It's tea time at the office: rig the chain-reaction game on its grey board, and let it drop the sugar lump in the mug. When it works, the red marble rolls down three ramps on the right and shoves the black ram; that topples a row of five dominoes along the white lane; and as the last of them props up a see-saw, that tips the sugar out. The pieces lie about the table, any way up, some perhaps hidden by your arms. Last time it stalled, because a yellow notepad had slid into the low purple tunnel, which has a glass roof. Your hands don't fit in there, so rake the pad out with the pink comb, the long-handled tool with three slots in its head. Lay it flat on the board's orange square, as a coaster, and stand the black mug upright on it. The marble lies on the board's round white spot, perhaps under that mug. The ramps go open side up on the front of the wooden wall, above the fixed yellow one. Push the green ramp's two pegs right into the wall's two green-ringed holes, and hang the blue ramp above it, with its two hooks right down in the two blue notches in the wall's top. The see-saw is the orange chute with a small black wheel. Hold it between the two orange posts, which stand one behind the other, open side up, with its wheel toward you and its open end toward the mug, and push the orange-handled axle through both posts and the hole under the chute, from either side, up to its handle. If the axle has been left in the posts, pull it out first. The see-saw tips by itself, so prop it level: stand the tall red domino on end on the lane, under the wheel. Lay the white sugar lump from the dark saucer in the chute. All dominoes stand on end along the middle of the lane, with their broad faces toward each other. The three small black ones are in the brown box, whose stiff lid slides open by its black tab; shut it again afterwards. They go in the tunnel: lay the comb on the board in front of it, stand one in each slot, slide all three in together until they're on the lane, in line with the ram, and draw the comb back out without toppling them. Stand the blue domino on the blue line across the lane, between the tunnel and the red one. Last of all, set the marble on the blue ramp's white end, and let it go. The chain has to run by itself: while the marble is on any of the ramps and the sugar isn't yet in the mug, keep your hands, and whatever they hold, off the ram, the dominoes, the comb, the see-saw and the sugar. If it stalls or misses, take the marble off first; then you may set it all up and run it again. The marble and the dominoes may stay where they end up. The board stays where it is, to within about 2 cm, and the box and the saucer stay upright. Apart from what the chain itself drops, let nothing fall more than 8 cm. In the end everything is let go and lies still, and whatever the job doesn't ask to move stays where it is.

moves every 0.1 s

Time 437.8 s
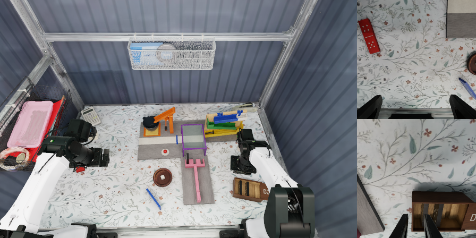C551 R572712340506600508598496482020 L420681339498595530600502501088

R534491477474499502500
R529492483478499504500
R518493486484498504500
R507500481486497505500
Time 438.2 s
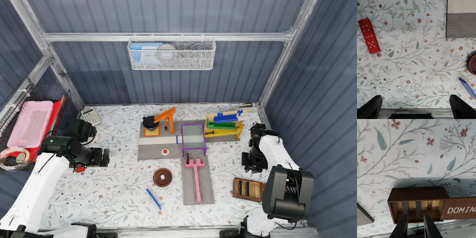C551 R582712340504600491597494478020 L420681339498595530600502501088

R499505476487497505500
R497508476488498505500
R497509476489499505500
R496508476489499505500
